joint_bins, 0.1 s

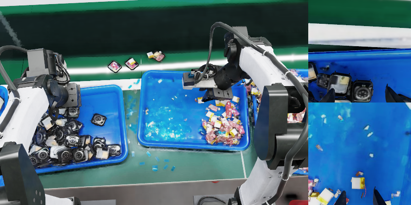R joints -1 110 76 -57 -24 -93, 344 -158 52, -1 42 -91, 100 4 1, 31. L joints 6 92 58 -37 1 3, 343 253 69, 33 2 -94, 5 -100 0, 60. Camera 1 -5 828, 39 0 -92, -4 -100 -2

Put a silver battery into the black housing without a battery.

128 128 128 128 128 128 89 128 128 128 128 128 128 167
